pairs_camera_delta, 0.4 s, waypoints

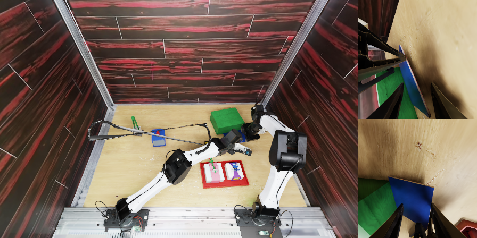R 406 108 985, -4 47 88, 21 87 -46, 54. L 345 146 977, 62 3 78, -29 94 20, 55. Camera 883, -1 -64 -77

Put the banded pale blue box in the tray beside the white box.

R: position x=-3 y=-15 z=-1 rotation rx=+3.0 ry=-0.5 rz=-0.2 grip=+1 | L: position x=-6 y=-14 z=+13 rotation rx=+2.4 ry=-1.4 rz=-2.3 grip=+1
